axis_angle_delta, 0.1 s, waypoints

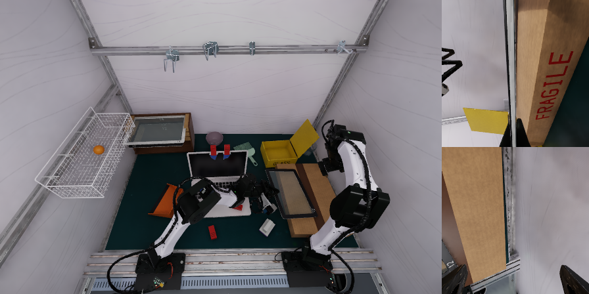R 300 -471 219, -2 -46 -89, -1 -89 46, 92. L 282 -225 88, 11 -97 -22, -1 22 -98, 5. Camera -134 52 890, 66 0 -75, -1 -100 0

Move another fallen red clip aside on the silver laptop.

right position: 0.0 0.1 0.0; rotation: 0.38 -0.91 0.13 0.5; gripper: 9.2
left position: -1.2 1.9 6.9; rotation: -0.61 -0.70 0.37 3.1; gripper: 0.0
